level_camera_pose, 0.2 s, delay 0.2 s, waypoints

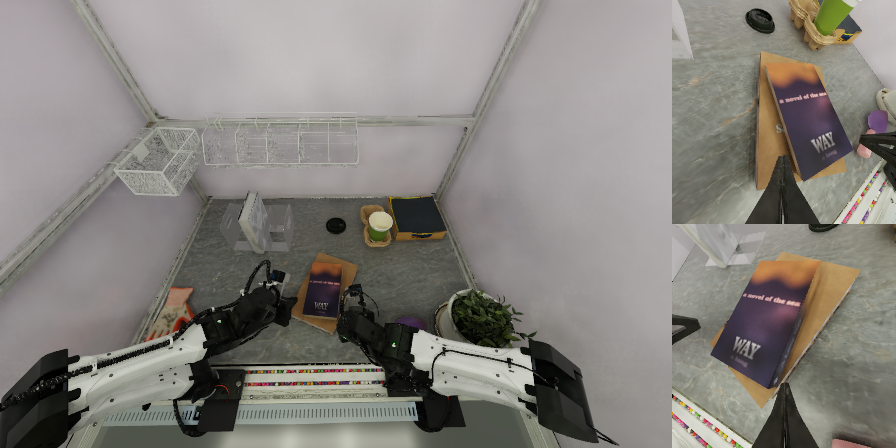R 23 707 214, -39 71 59, 92 28 27, 0. L -135 693 254, 52 63 58, 85 -33 -40, 0. Camera 793, 0 78 63, 100 1 0
R506677303461571559592528527000 L466673314552563558585467460000

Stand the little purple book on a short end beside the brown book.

R505682308468566567594527519000 L469681312556563554582466455000
